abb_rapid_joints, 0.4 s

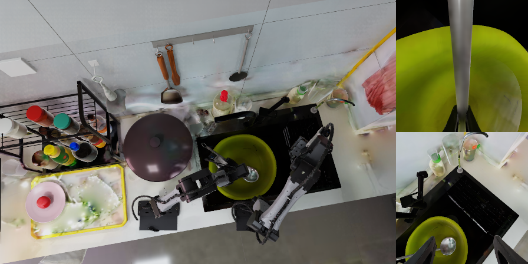R joints -35 71 94 -74 0 0, 237 -395 330, 52 -36 -77, -58 -82 0, 71. L joints -67 127 63 -8 -30 -112, 241 -108 -77, 57 -4 -82, 62 -63 46, 11. Camera -4 11 1423, 26 2 -97, 0 -100 -2
T_ROB_R: MoveAbsJ [-35.0,70.7,93.9,-73.7,0.0,0.4], vmax, fine, tool0;
T_ROB_R: g_MoveTo 71.4;
T_ROB_L: MoveAbsJ [-66.5,127.2,62.6,-7.6,-30.1,-111.8], vmax, fine, tool0;
T_ROB_L: g_MoveTo 10.8;

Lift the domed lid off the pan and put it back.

T_ROB_R: g_MoveTo 72.1;
T_ROB_L: MoveAbsJ [-66.5,127.1,62.0,-7.7,-29.7,-111.0], vmax, fine, tool0;
T_ROB_L: g_MoveTo 0.0;
